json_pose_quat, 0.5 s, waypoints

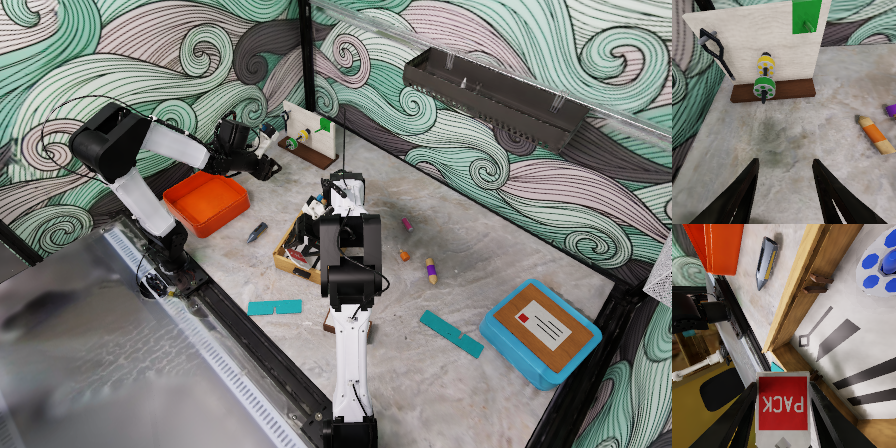R 221 77 86, -53 46 -72, 54 -47 -70, 55. L 377 358 93, 79 8 -61, 5 -100 -7, 58. Camera -96 -360 821, 46 44 -77, 69 -72 0
{"right": {"position": [0.221, 0.077, 0.086], "rotation": [0.342, -0.843, -0.385, 0.156], "gripper": 0.055}, "left": {"position": [0.377, 0.358, 0.093], "rotation": [0.042, -0.897, -0.005, -0.440], "gripper": 0.058}}

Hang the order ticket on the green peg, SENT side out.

{"right": {"position": [0.238, 0.081, 0.115], "rotation": [0.390, -0.861, -0.266, 0.187], "gripper": 0.045}, "left": {"position": [0.324, 0.323, 0.110], "rotation": [0.104, -0.869, 0.049, -0.480], "gripper": 0.063}}
